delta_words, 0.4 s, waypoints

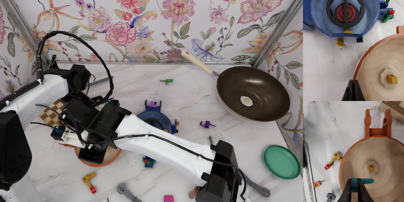R -181 553 199, -40 91 5, 14 1 99, 12. L -161 600 332, 50 86 -8, -13 -2 -99, 4. Camera 696, 1 81 58, 100 -1 0

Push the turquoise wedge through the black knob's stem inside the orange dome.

R down 3 tipaway 0 close 12 L left 4 down 1 near 5 tipnear 2 tipleft 1 close 4
